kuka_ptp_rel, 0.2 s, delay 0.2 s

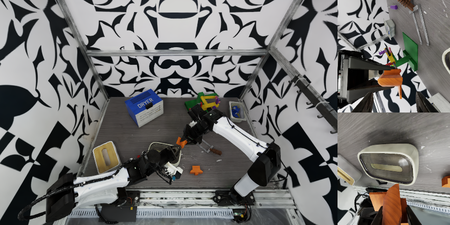R joints 37 94 87 -68 -26 60, 240 -35 192, -8 49 -87, -36 -82 -44, 29. L joints -63 58 26 15 -12 107, 193 9 197, 62 -73 -28, 10 43 -90, 56. Camera -115 53 894, 62 -1 -78, 0 -100 0

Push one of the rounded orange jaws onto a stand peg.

R: PTP_REL {A1 0.01, A2 -0.08, A3 0.03, A4 -0.11, A5 0.00, A6 0.01}
R: GRIP(0.0)
L: PTP_REL {A1 -0.17, A2 0.04, A3 0.10, A4 -0.09, A5 -0.15, A6 -0.05}
L: GRIP(57.2)
